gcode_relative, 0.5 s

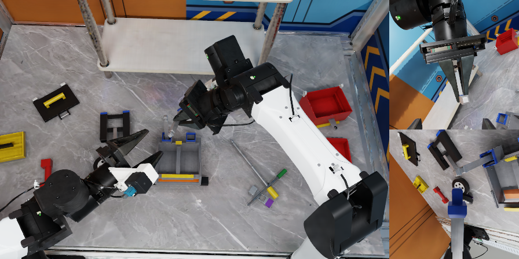R 304 -15 222, 3 67 -74, -49 -64 -60, 10. L 224 40 262, 70 -71 -2, -51 -49 -71, 53. Camera -43 -40 890, 43 -1 -90, 2 -100 2

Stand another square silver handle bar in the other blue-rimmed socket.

T1 G91 G1 X-11.2 Y7.0 Z0.0 A6.2 B3.7 C0.0 S0.0
T2 G91 G1 X0.4 Y-0.3 Z-0.6 A0.0 B0.1 C-0.2 S54.5
